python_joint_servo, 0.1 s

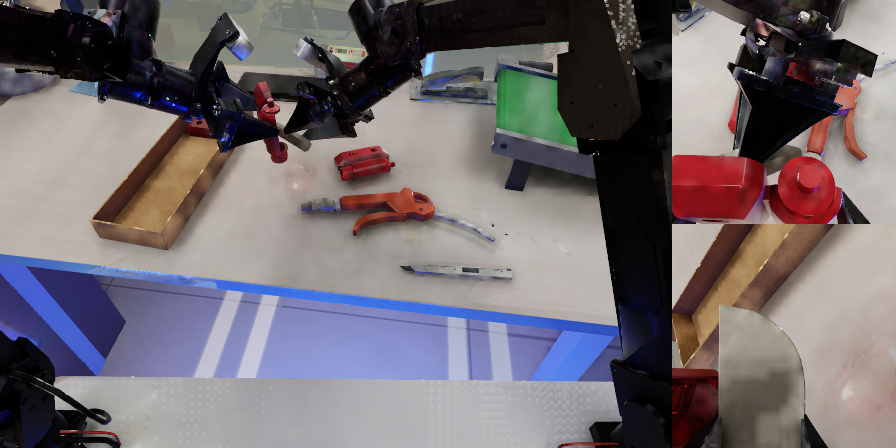R joints 29 124 101 -33 -40 9, 400 59 108, 3 77 -64, 56 -54 -63, 39. L joints -11 90 61 -17 44 38, 365 101 161, 33 -78 -53, -92 -39 0, 68. Camera -143 -15 491, 69 3 -73, 2 -100 -2
right.servo_j([0.514, 2.166, 1.763, -0.576, -0.697, 0.154])
right.gripper.move(0.039)
left.servo_j([-0.198, 1.567, 1.069, -0.302, 0.769, 0.657])
left.gripper.move(0.068)

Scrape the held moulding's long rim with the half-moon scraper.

right.servo_j([0.520, 2.158, 1.790, -0.612, -0.695, 0.155])
right.gripper.move(0.000)
left.gripper.move(0.028)
